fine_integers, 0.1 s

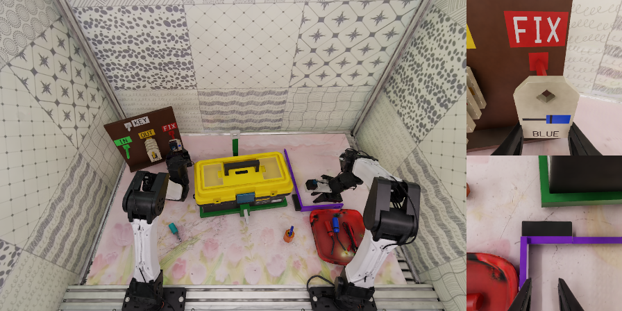R 338 -281 61, 1 51 -86, 100 7 5, 29. L 564 298 96, 96 26 -10, 27 -96 0, 45. Camera -107 29 895, 62 2 -78, 0 -100 -2
33807,-28135,6129,-18429,-20111,-5671,2852,56410,29813,9611,-21884,-3002,-19755,4517

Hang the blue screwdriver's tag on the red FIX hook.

32109,-27844,6484,-18129,-19515,-5090,2760,56410,29813,9612,-21887,-3015,-19762,0
